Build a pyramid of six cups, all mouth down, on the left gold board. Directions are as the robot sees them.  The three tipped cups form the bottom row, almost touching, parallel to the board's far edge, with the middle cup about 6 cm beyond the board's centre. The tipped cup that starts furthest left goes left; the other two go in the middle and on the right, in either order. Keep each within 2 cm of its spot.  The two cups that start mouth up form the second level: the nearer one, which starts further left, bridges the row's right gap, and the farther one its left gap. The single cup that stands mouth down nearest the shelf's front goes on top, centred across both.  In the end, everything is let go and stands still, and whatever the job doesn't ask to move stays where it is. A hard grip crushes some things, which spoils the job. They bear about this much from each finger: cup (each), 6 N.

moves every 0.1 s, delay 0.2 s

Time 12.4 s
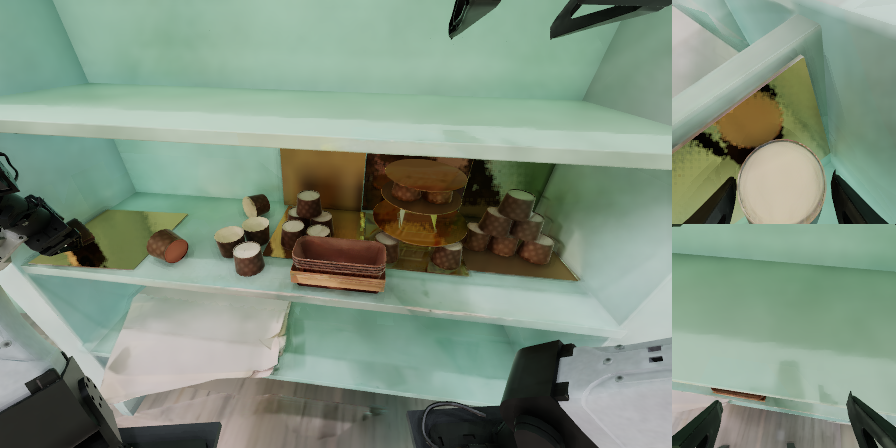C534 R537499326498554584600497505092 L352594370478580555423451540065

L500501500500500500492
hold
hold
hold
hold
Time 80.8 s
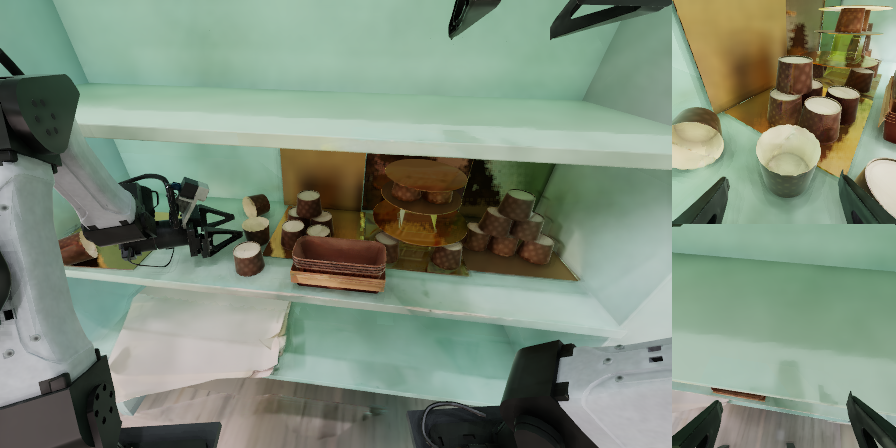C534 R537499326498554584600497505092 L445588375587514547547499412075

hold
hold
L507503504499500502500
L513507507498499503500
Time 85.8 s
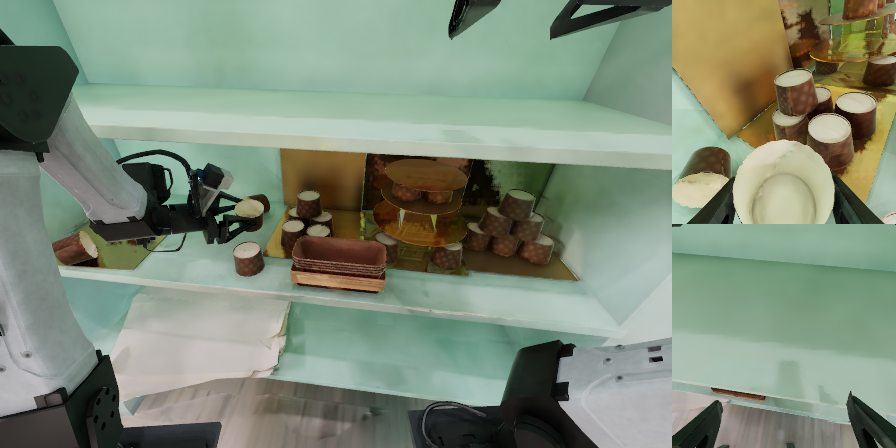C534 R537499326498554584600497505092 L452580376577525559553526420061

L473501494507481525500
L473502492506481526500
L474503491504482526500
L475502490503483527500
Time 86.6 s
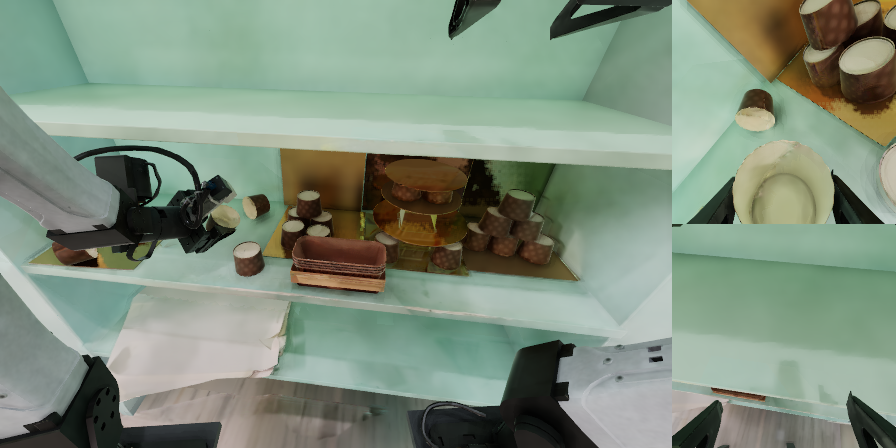C534 R537499326498554584600497505092 L440582370537547580556558441061

L482503485497485527500
L483503484496485528500
L484504483495486528500
L486503486493486527500
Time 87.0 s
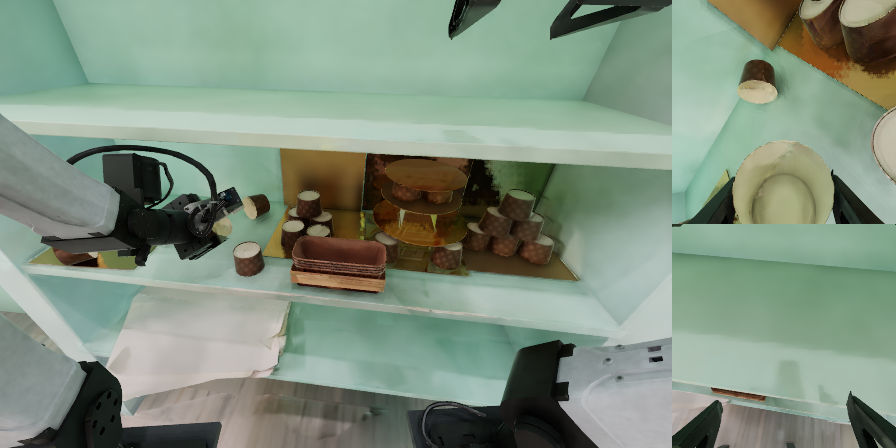C534 R537499326498554584600497505092 L438584366515557581547568444061

L488501490492486527500
L490500489491488525500
L490494491493489524500
L489489497498491517500
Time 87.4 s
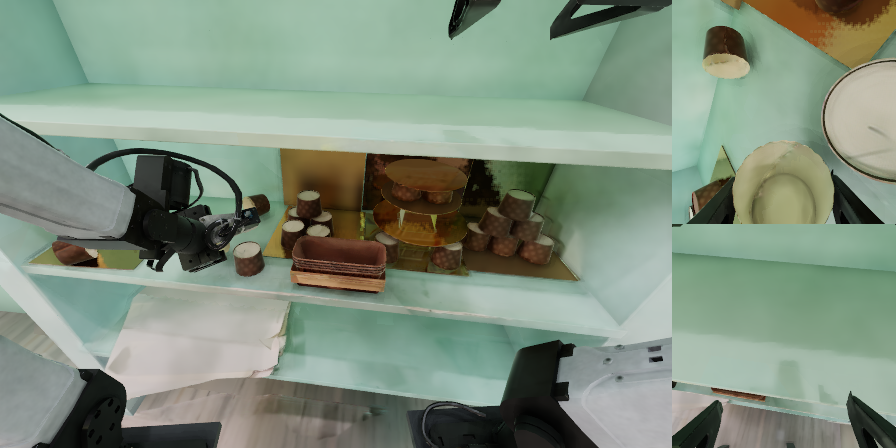C534 R537499326498554584600497505092 L439590359494570571534568435061

L490488500499493514500
L492490501497495511500
L497492503495496509500
L498493505495497508500
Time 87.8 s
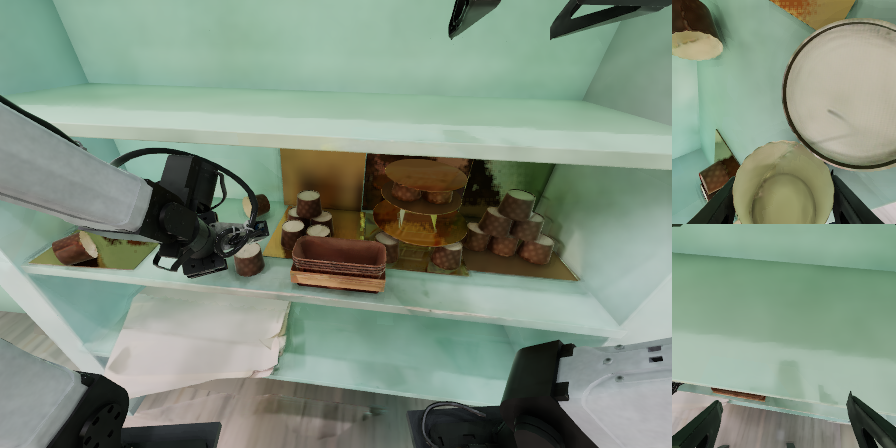C534 R537499326498554584600497505092 L437591356480574564526567430061

L498494507495498506500
L498494507495499504500
L499494508494500502500
L500495508494501501500
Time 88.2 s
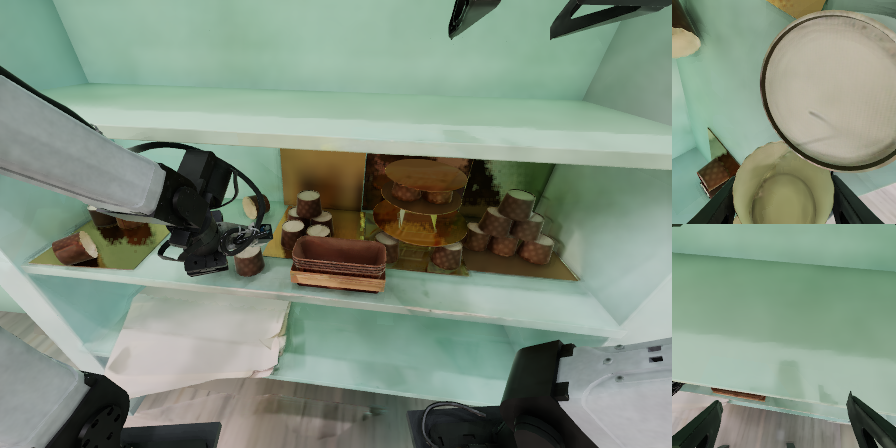C534 R537499326498554584600497505092 L438592355476580555523560423061

L501496508493503500500
L502498506492505498500
L502500506493506496500
L502501507494506494500
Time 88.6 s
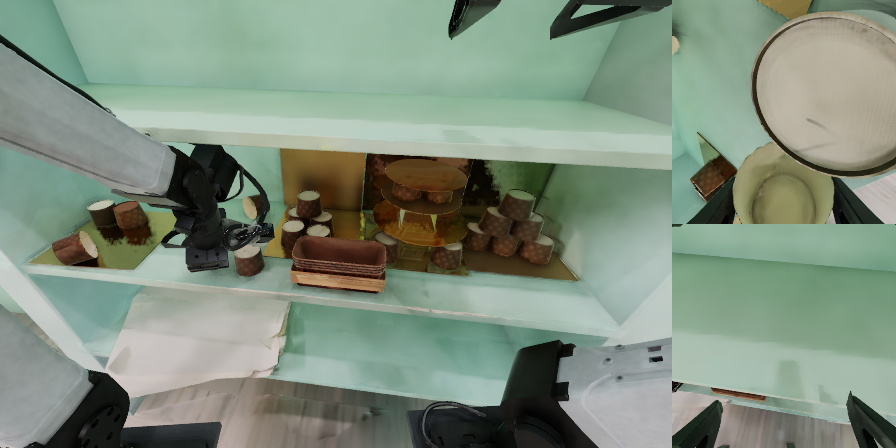C534 R537499326498554584600497505092 L438593355476585546521551416061

L503503507496505495500
L503504507499503497500
L502501506
L501498506
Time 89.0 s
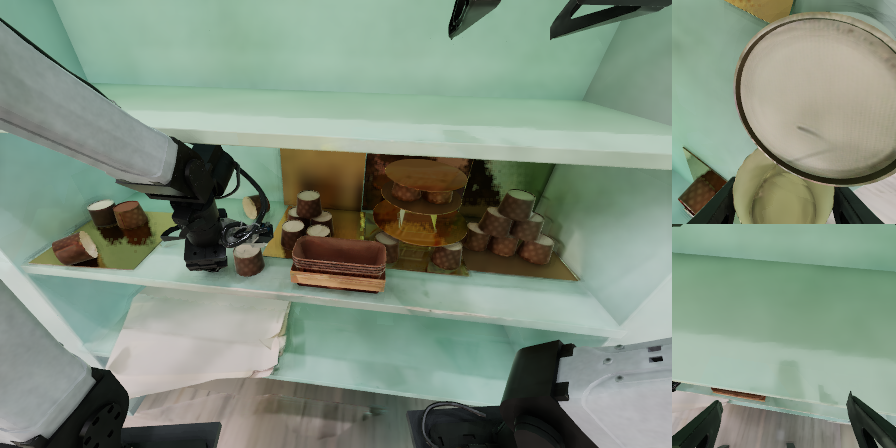C534 R537499326498554584600497505092 L438595355481589540520544412061

L500497506
L500497506
L500497506
L500497506
L500497506
L500497505
L500497504
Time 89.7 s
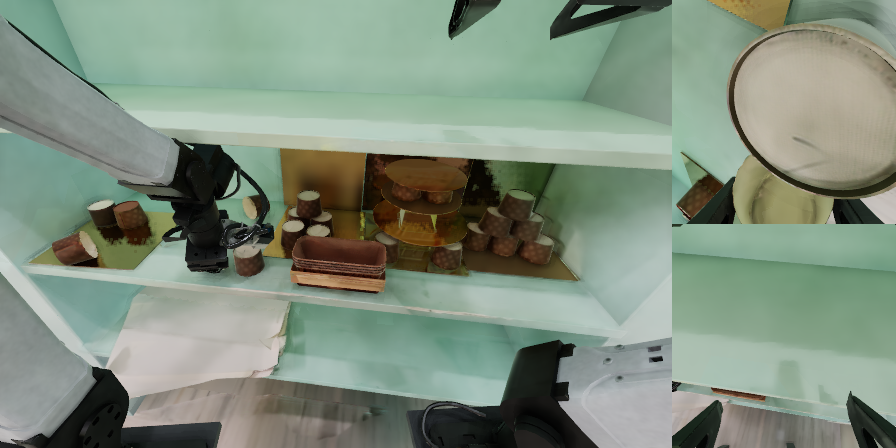C534 R537499326498554584600497505092 L438595356482589541519544412061

L500498502
hold
hold
hold
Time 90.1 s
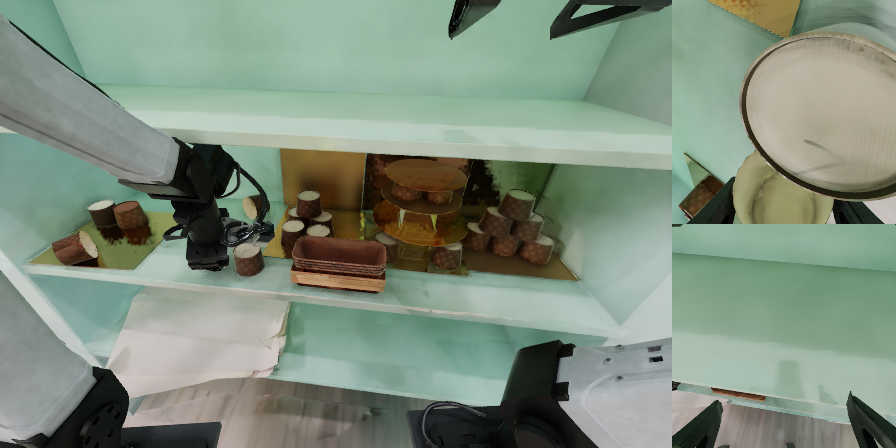C534 R537499326498554584600497505092 L439595357482589542519545413061

L499499500501500500513
L499499500501500500513
L499500499500500500507
L500500498
hold
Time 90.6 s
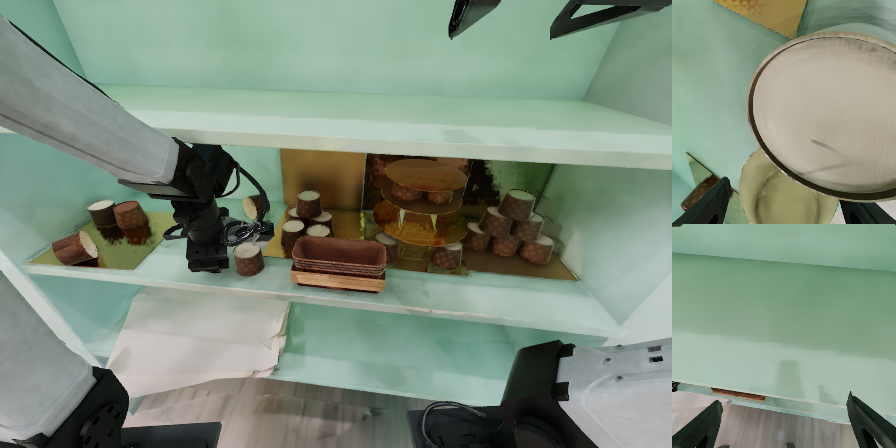C534 R537499326498554584600497505092 L438595357482589542519545413074

hold
L500496495501498503500
L499492492503495505500
L499489490505491508500
L498489487507488510500
L495494484506487511500
L492496483506486510500
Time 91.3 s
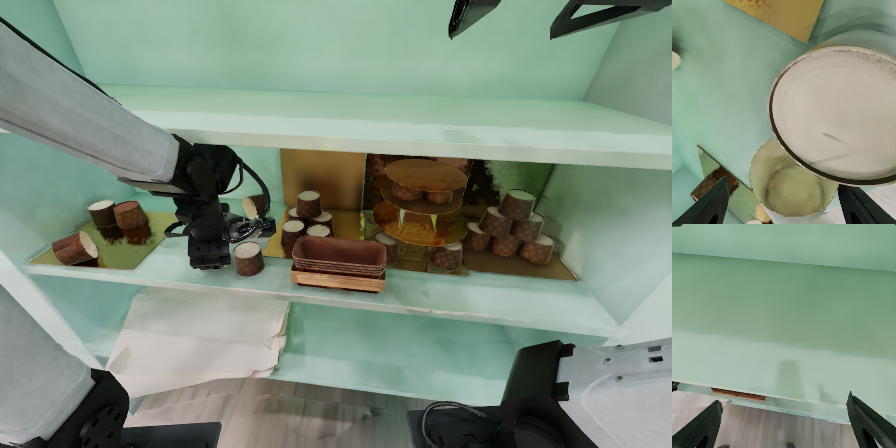C534 R537499326498554584600497505092 L440591357477585547520551416074

L492494484507486509500
L493492485508487509500
L493491483510486508500
L492491480512485508500
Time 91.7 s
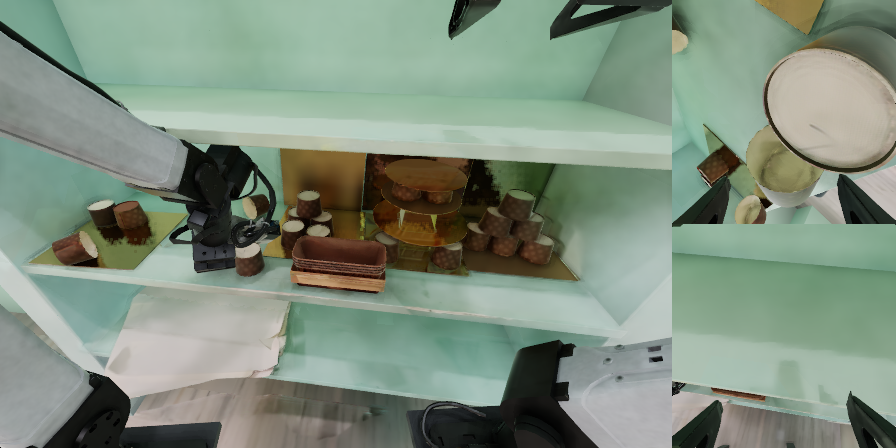C534 R537499326498554584600497505092 L440589354466580549524558422074

L490492473515484506500
L488492469518483503500
L483496474515484495500
L480499481511486488500
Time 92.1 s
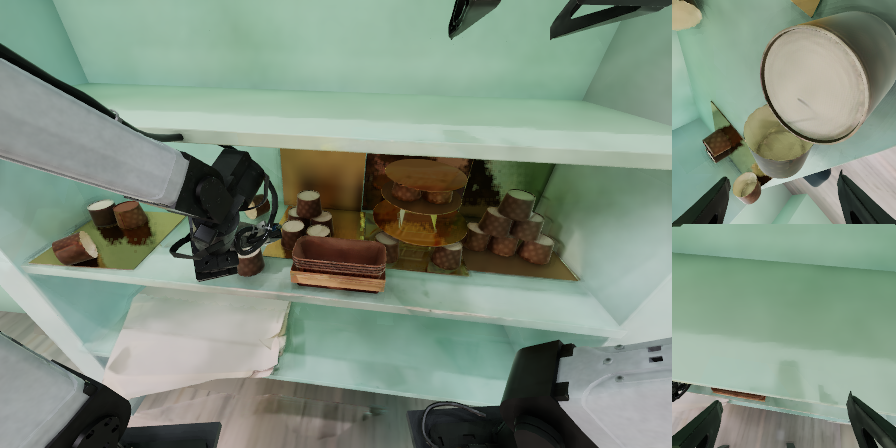C534 R537499326498554584600497505092 L439587348458573554529568432074

L480504489506491482500
L481510492501496478500
L487517499495501476500
L494523504491506475500
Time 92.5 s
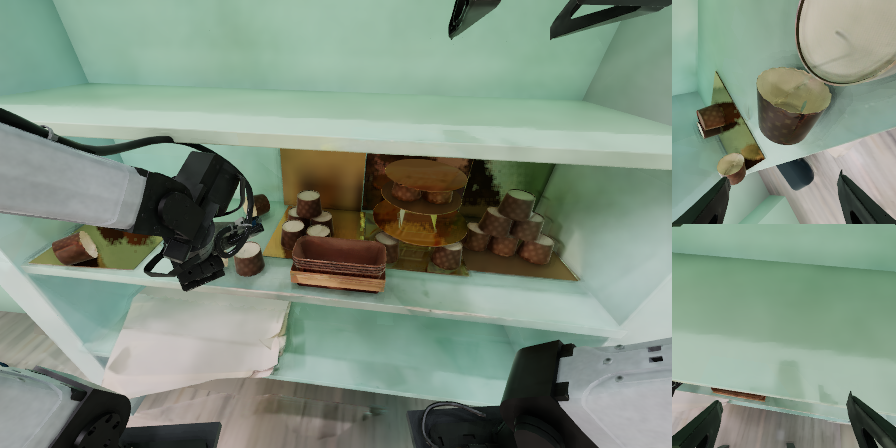C534 R537499326498554584600497505092 L431585345461573557548569446074

L500514506496511475500
L504499509503513474500
L507493510506515474500
L509495510506516474500
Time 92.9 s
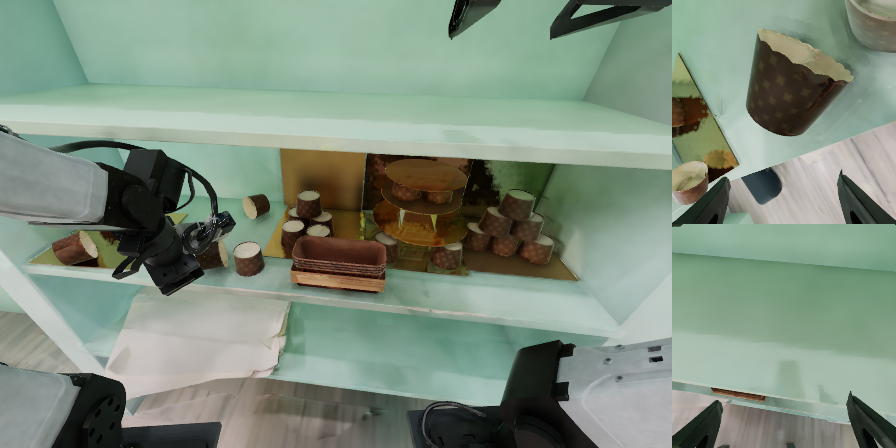C534 R537499326498554584600497505092 L425591344480583551563551442074

L512497510506517474500
L513500508505517474500
L516497509506517474500
L517494510506517474500
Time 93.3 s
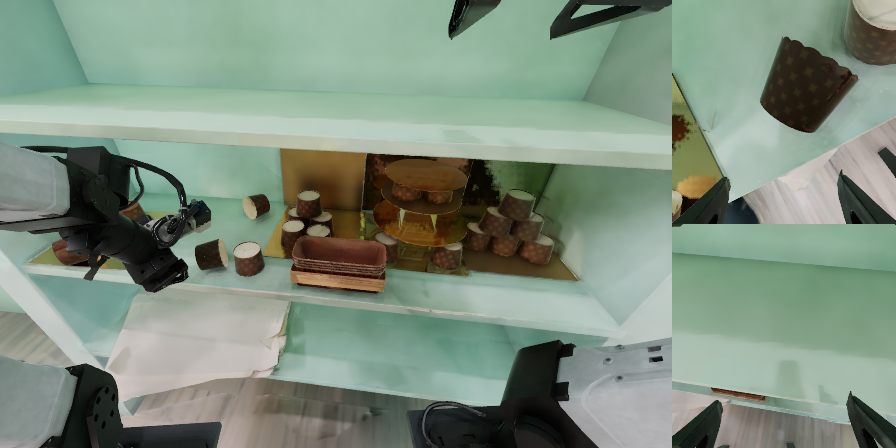C534 R537499326498554584600497505092 L424591346506583556569537438074

L519493510506515478496
L518492510506514482500
L517491510505512485500
L514492509504510486500
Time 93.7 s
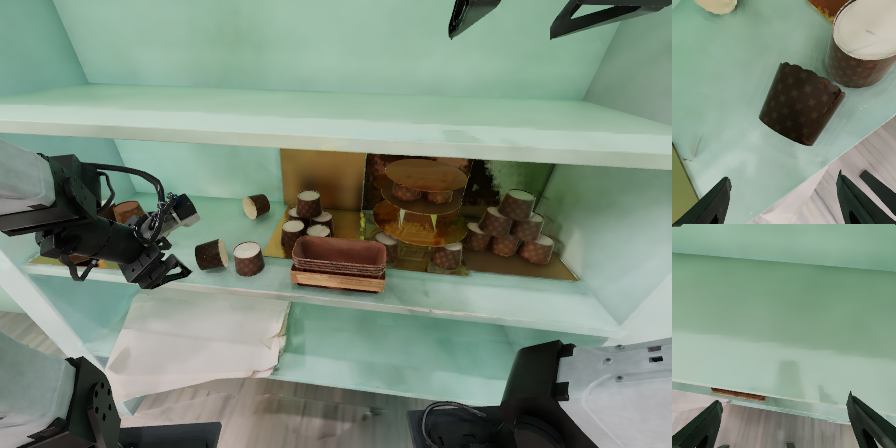C534 R537499326498554584600497505092 L426590348530576557568525431071

L511494506503507489500
L509496503502505492500
L507497501501503495500
L505498501491487484500
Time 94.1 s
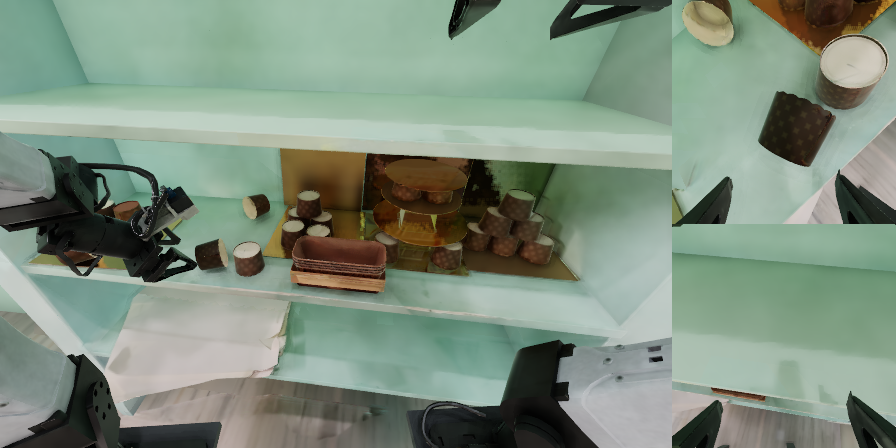C534 R537499326498554584600497505092 L429588351541571557565521427071

L504499500481472472500
L503499500473459462500
L503500500469452457500
L503501500467448454500
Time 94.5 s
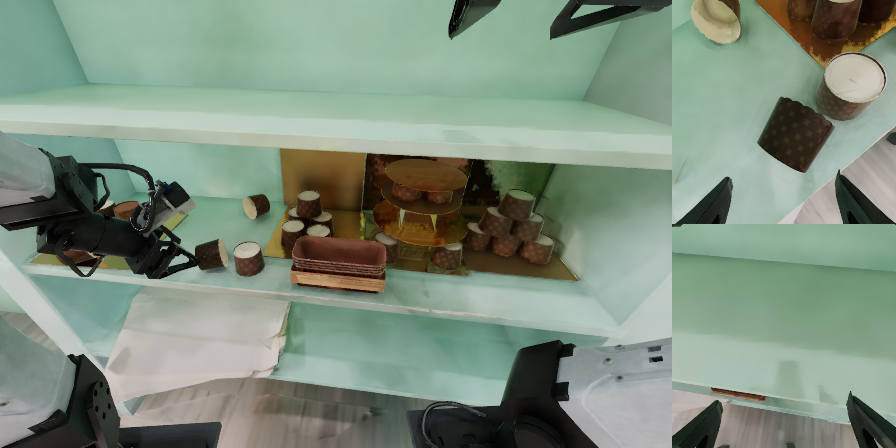C534 R537499326498554584600497505092 L429588351542571557580501439071

L503501500466447453500
L503501500465446452500
L503500501465446452500
L502500501465446452500
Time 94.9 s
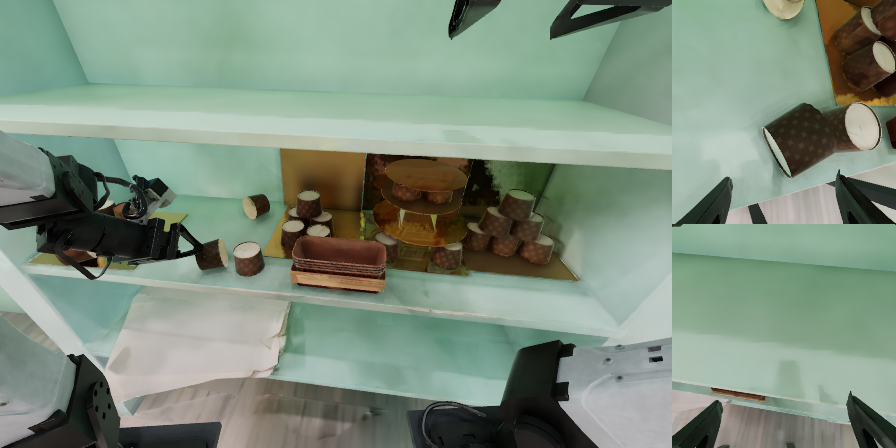C534 R537499326498554584600497505092 L429587351543571556588454491071

L502500501465446453500
L502501500465446452500
L502501500465446452500
L502501500464446452500
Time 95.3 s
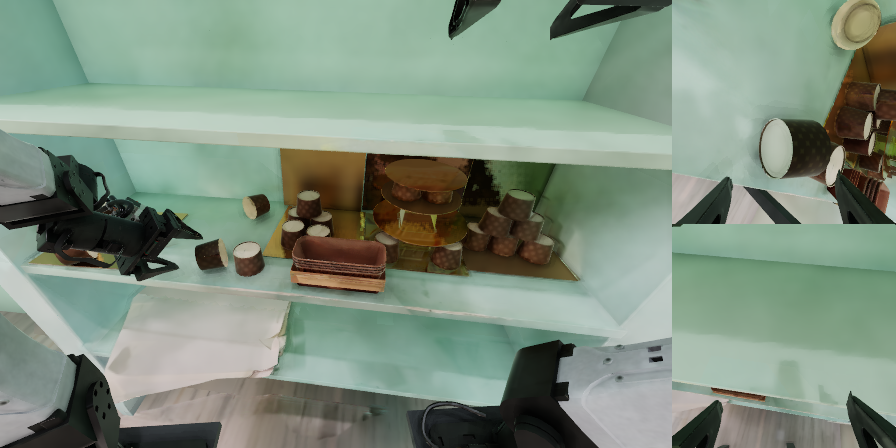C534 R537499326498554584600497505092 L429587352543571556551429549071

L502501500464446453500
L502501500474460465500
L502501500483475478500
L502501500491487488500
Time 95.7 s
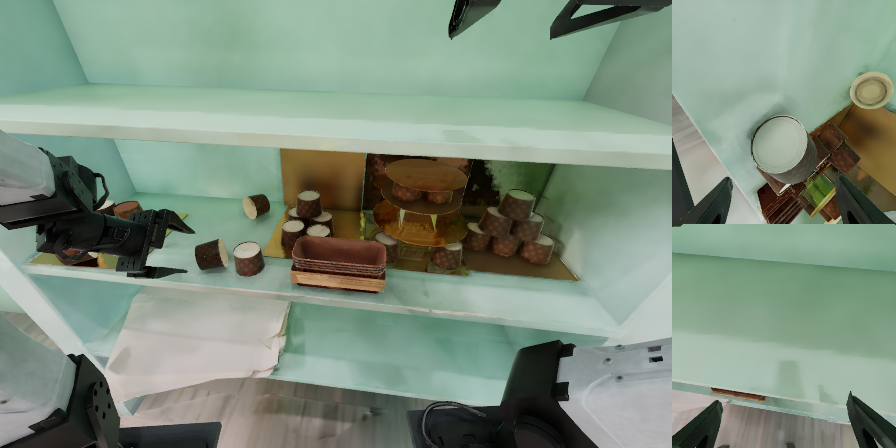C534 R537499326498554584600497505092 L428587352544570556489442581071

L502501500495494493500
L502501500497496495500
L502501500497498497500
L502501499498499498500
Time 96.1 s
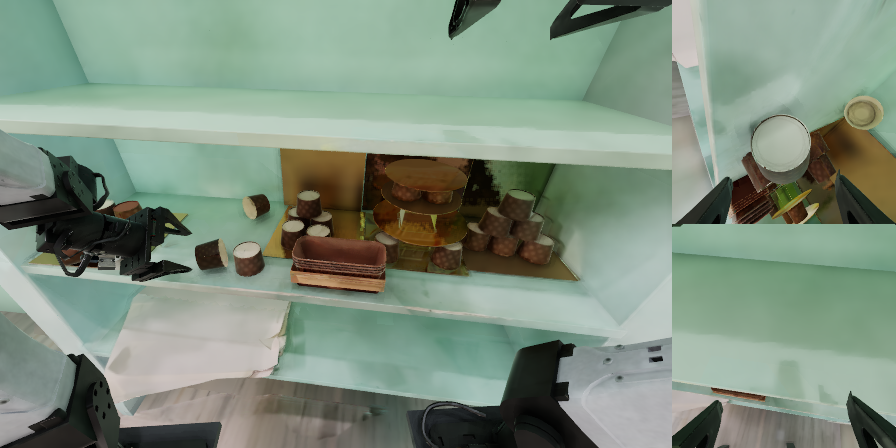C534 R537499326498554584600497505092 L428587352544570556476449583071

L501501500
hold
hold
hold
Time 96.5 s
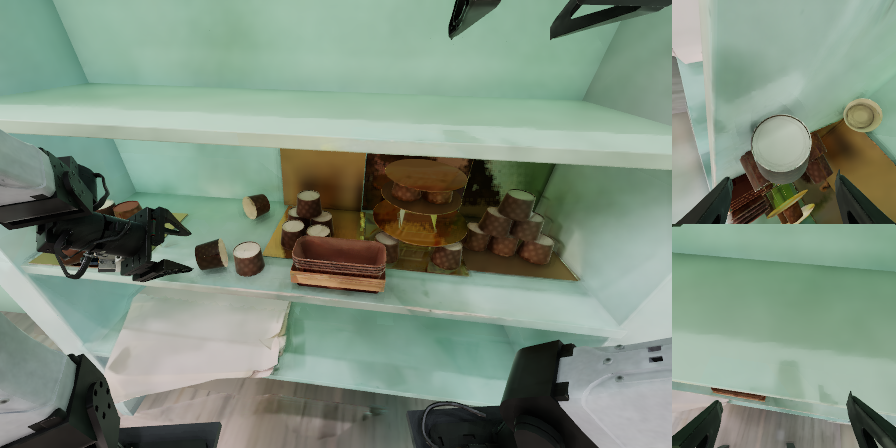C534 R537499326498554584600497505092 L428587352544570556474451583071

hold
hold
L501501505496498504500
L501501511492496508500
L501507510488493511500
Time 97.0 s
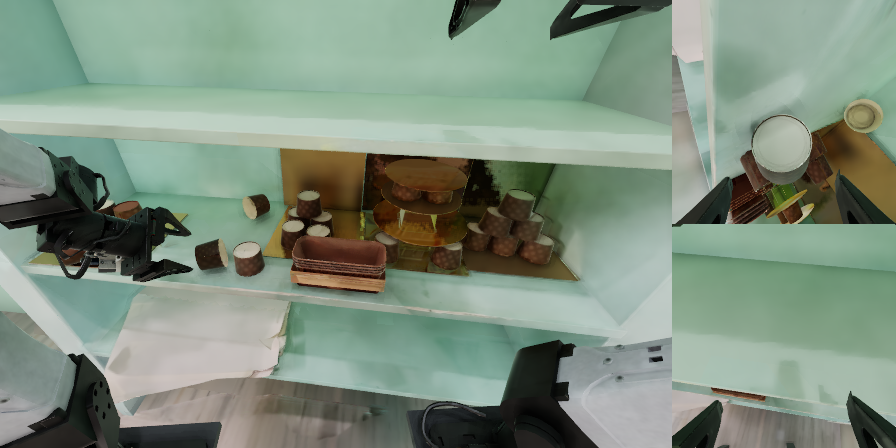C534 R537499326498554584600497505092 L429587352545571555474451583071

L499514506486491513500
L498519501486490512500
L496518501488490512500
L494513500491491510500
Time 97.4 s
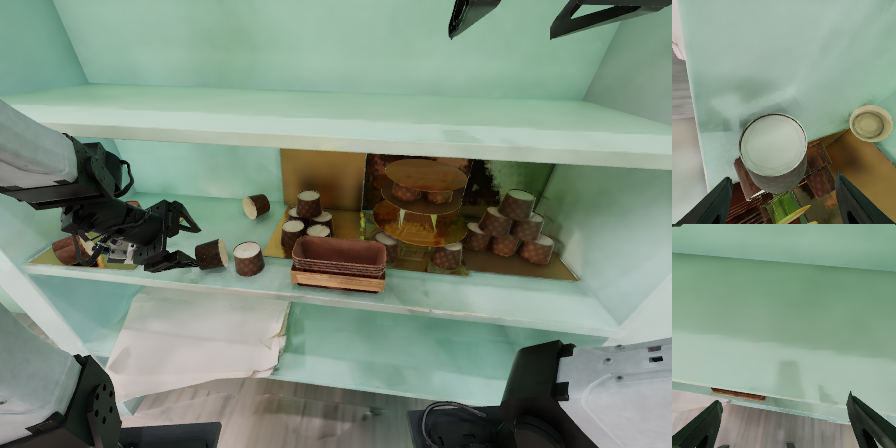C534 R537499326498554584600497505092 L432589356537580548476458588071

L493511501494493508500
L494510502496494506500
L495509503497496505500
L496508505499497505495
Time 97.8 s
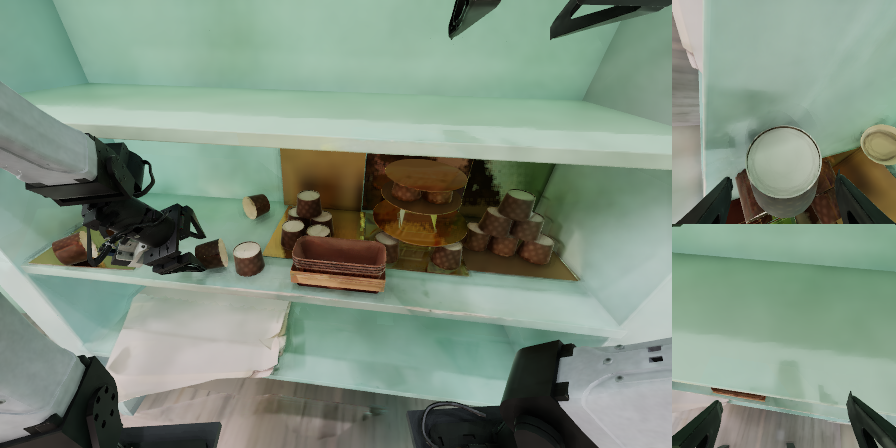C534 R537499326498554584600497505092 L433592356530585544473464589071

L496508506500497505495
L496506505500498504492
L495505502499498504494
L495504501500498504500
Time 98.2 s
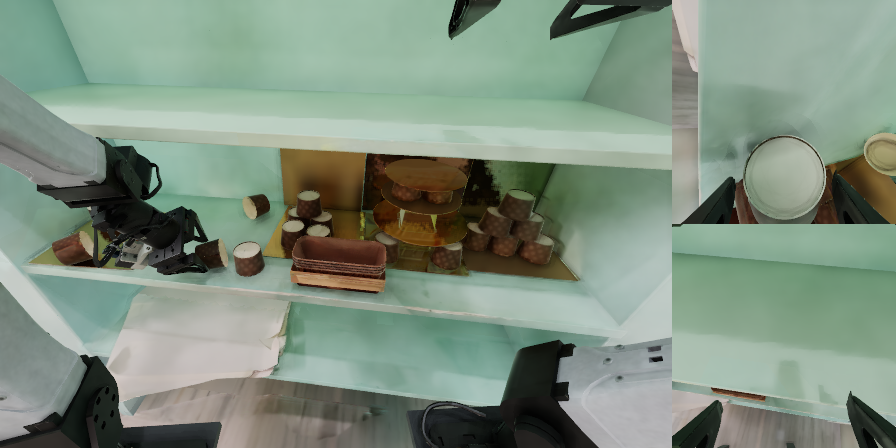C534 R537499326498554584600497505092 L433594357529585543473464589063

L495502501500498504500
L495502501500498503500
L496502501500498503500
L496502501500499503500
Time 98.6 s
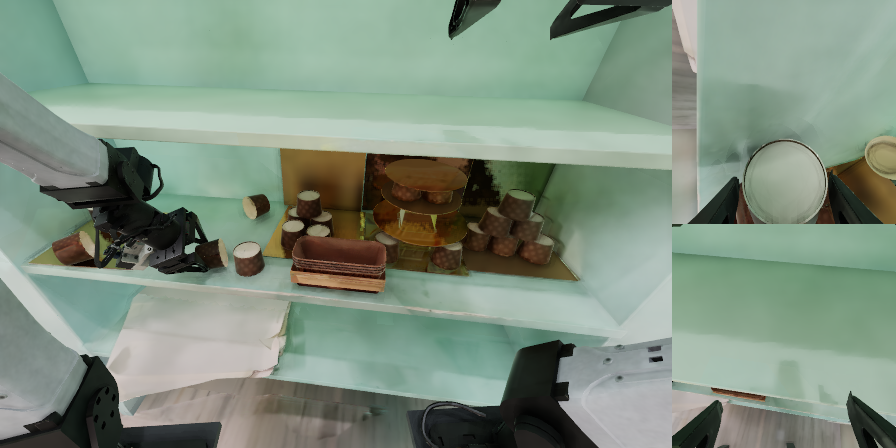C534 R537499326498554584600497505092 L433595357528586543473464589061

L498502500
L499501499
hold
hold
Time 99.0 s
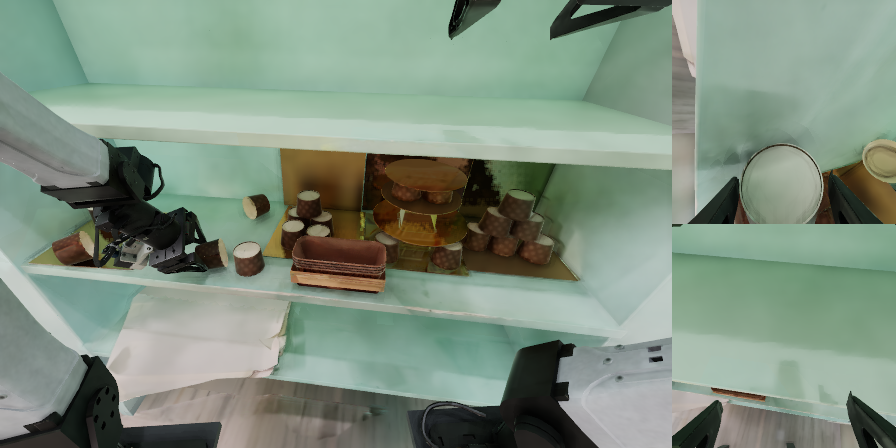C534 R537499326498554584600497505092 L432595357525586543473463589061

hold
hold
L501501499500500500494
L501501499500500500494
hold
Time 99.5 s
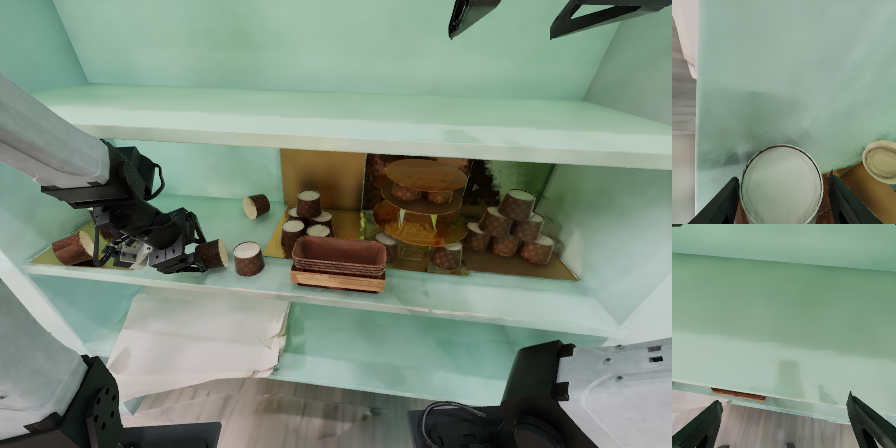C534 R537499326498554584600497505092 L431595357525586544473463589058

L500501498
L500501498
hold
L500501498
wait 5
L500501499500500499505
L500500499500500499505
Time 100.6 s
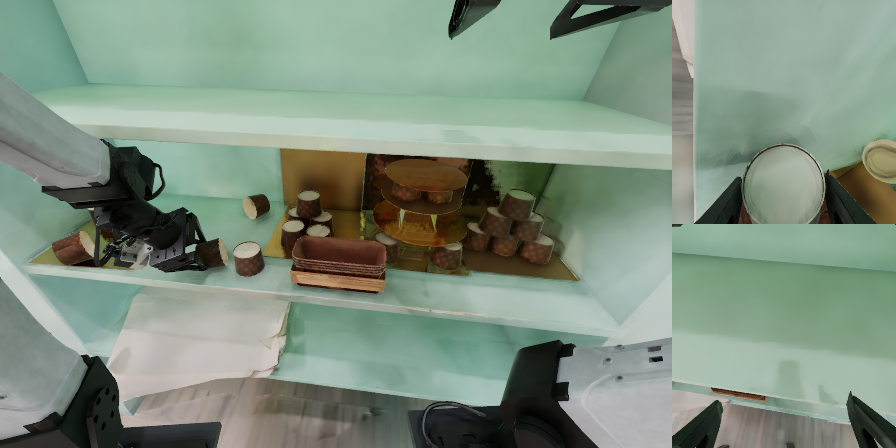C534 R537499326498554584600497505092 L432595357525586544473463589055

hold
L500498502
L500498502
L500498502
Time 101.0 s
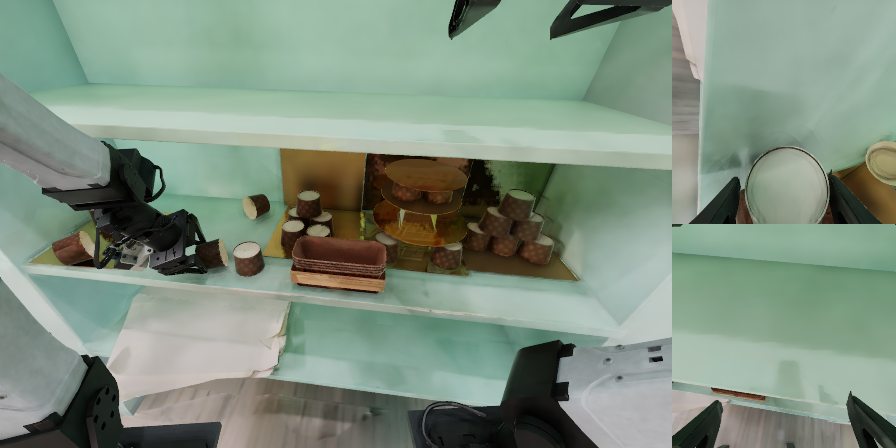C534 R537499326498554584600497505092 L432596357525587543473464589059

L500498502501500500494
L500498502501500500494
L500498502
L500498502
L500498501
L500498501
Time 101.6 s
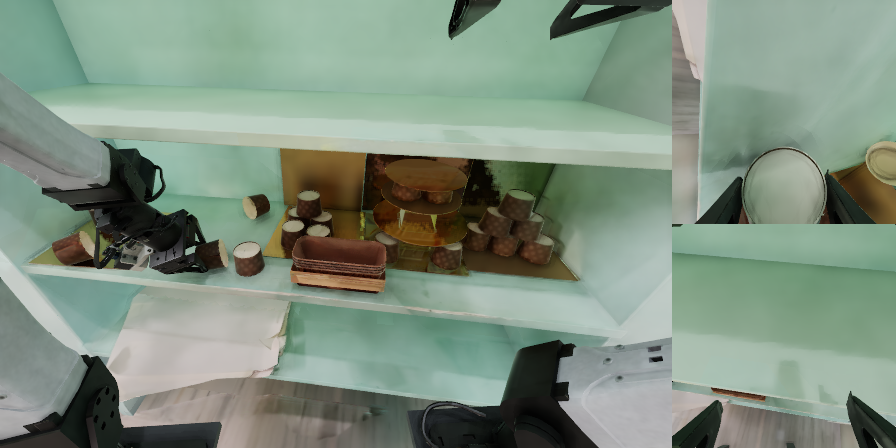C534 R537499326498554584600497505092 L432595357525587543473463589055

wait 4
L501494499504500499500
L501489498508500498500
L503488495511500494500
L503492492512501490500
L504493493513501488500
L506491493515502487500
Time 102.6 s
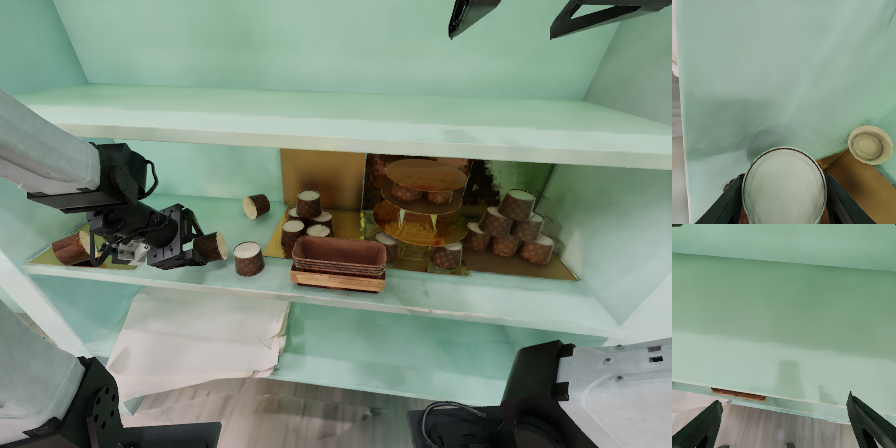C534 R537499326498554584600497505092 L431591358526579555471452583055

L503490497516504490500
L500491499516505493500
L495491503515506501500
L492491504515507508500
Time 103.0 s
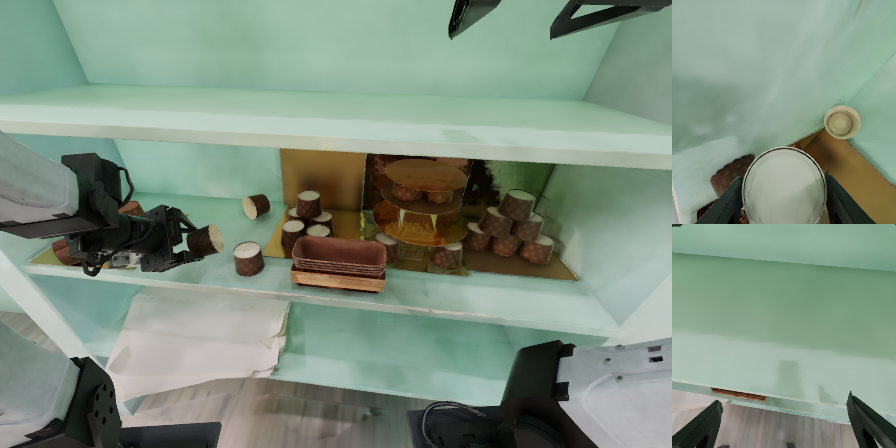C534 R537499326498554584600497505092 L429586359532564570467438571055

L488493505514507514500
L485496506512506518500
L483498508510505521500
L480498510509504523500
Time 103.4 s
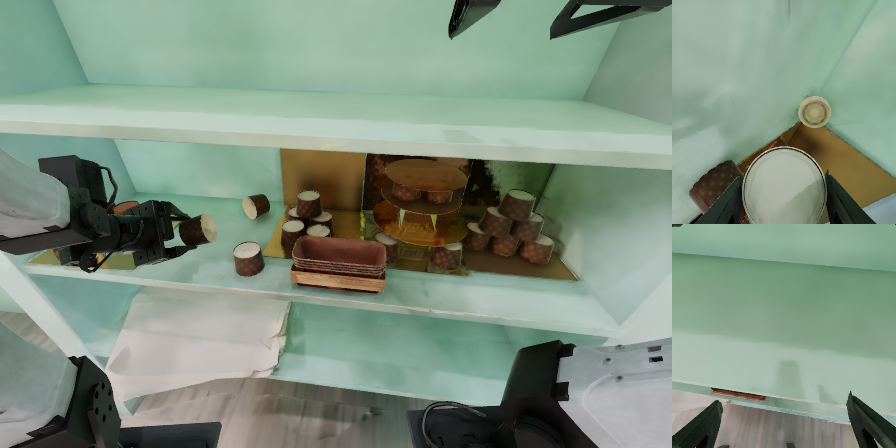C534 R537499326498554584600497505092 L425582362529554579478423560055

L477502510507503525500
L474505510505502526500
L473506511504501527500
L472504513504500528500
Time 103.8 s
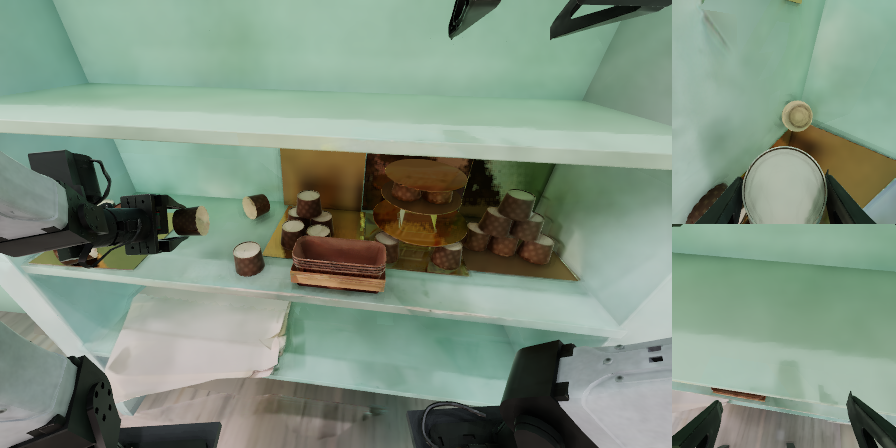C534 R537499326498554584600497505092 L421579366522550584498414551055

L472502513504500529500
L472502513503500529500
L472502514502500529500
L472502514502500530500
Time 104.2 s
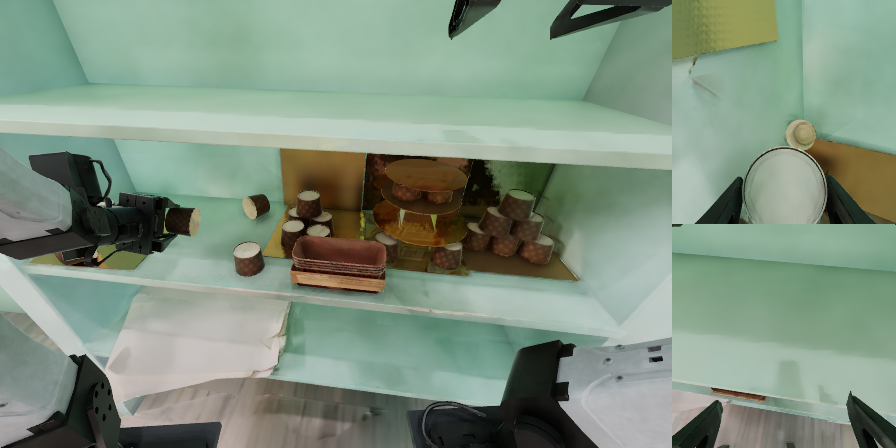C534 R537499326498554584600497505092 L415579368510548587520413546055

L472501514501500530500
L473501513500500530500
L473500513500500530500
L473500513499500530500
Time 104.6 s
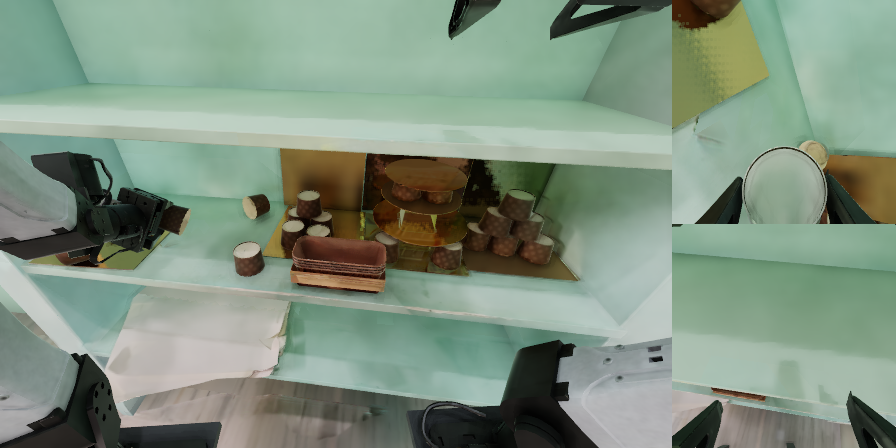C534 R537499326498554584600497505092 L409579372498546589542420542055

L473501513498500530500
L474500513498499530500
L474499513497499530500
L474500512496498530500
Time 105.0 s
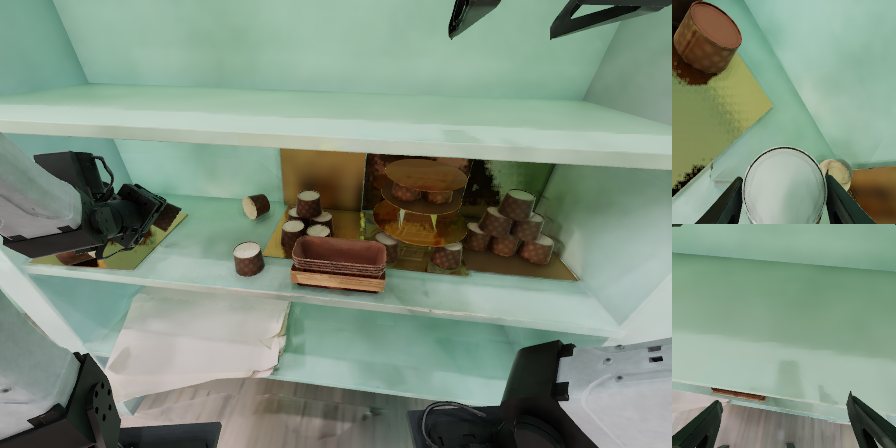C534 R537499326498554584600497505092 L402577375487542590562433540055

L475499512496499530500
L476500511495499530500
L477501510494498529500
L478501509494498529500
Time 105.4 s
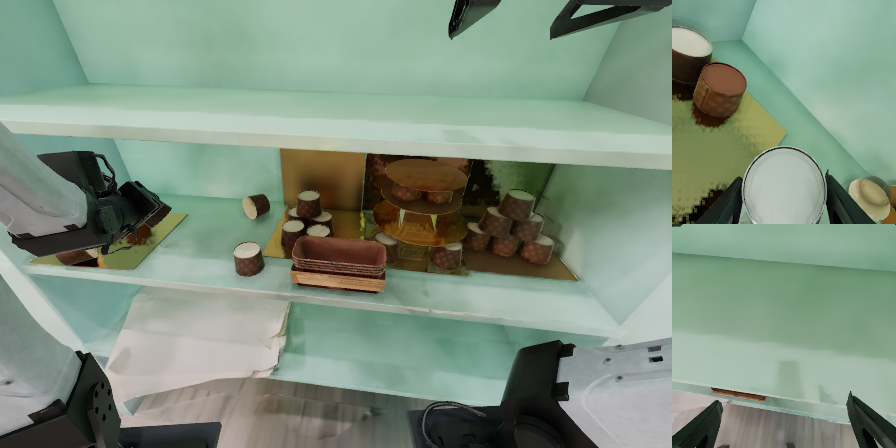C534 R537499326498554584600497505092 L396576378475537589577452541055

L479501509493498528500
L481502508492498526500
L484502507493498522500
L486501507494498519500
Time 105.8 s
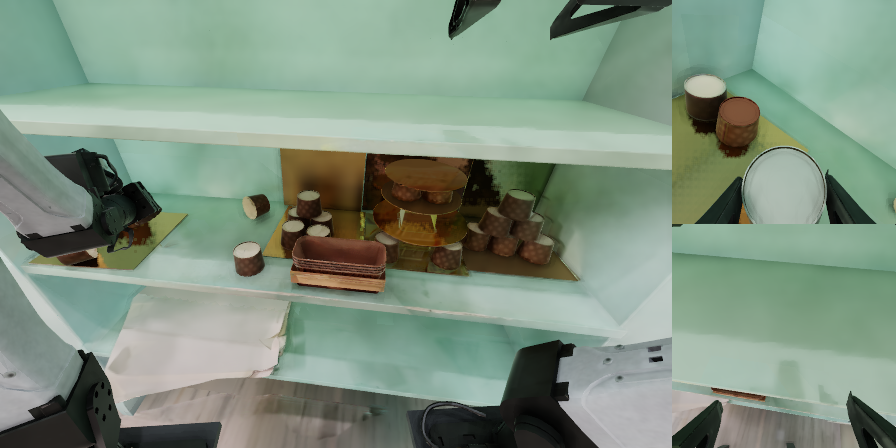C534 R537499326498554584600497505092 L391576380465533588586474544055

L487501507495498516500
L488500508495498515500
L488500508495498515500
L490501508496498513500
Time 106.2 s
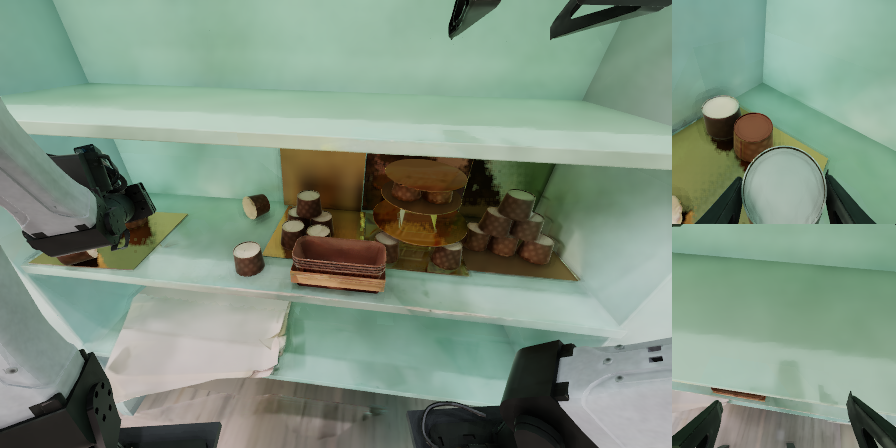C534 R537499326498554584600497505092 L388575380460530586588489545055

L493503506496498509500
L495504505496499506500
L496504505497499504500
L496504505498499503500
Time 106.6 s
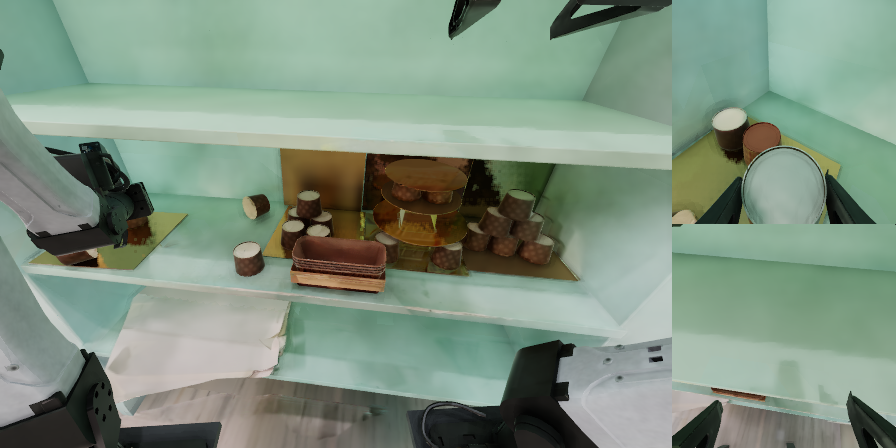C534 R537499326498554584600497505092 L386574381456528586589497546055

L497505504498499503500
L498504503
L499502502
L499499502
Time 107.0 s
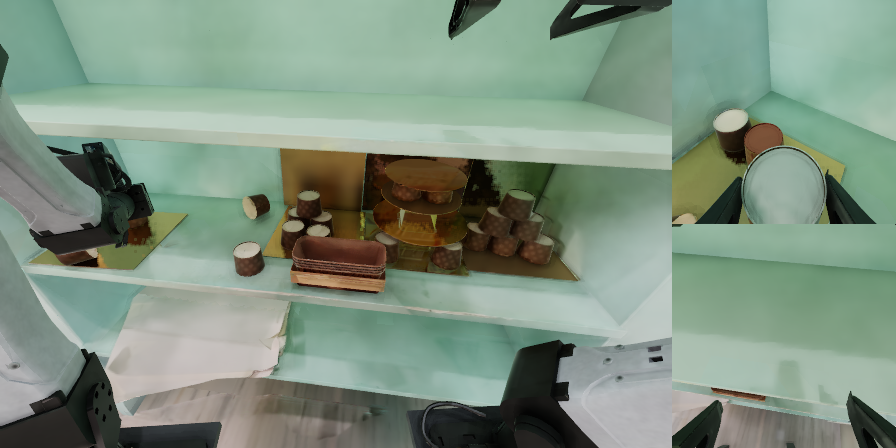C534 R537499326498554584600497505092 L386575382455529585588500547055

hold
hold
hold
hold
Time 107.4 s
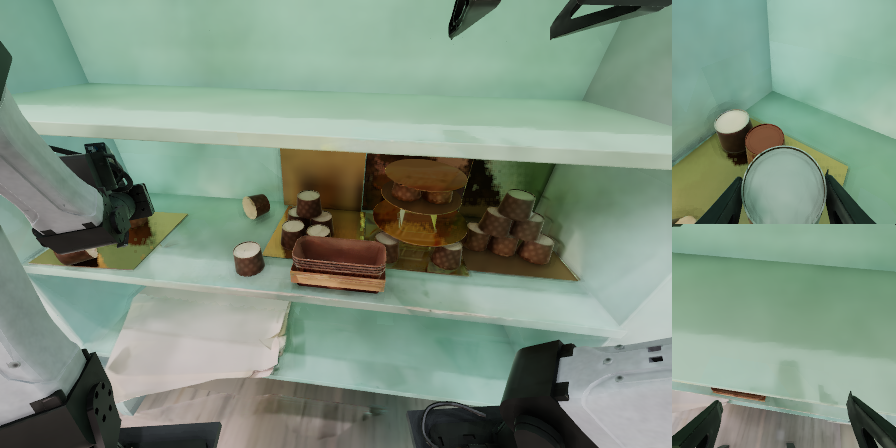C534 R537499326498554584600497505092 L385575382455528585588501547055

L491494509502500500500
L482488519504500501500
L473488524505500502500
L468493523504501502500
L464500518
L465501516
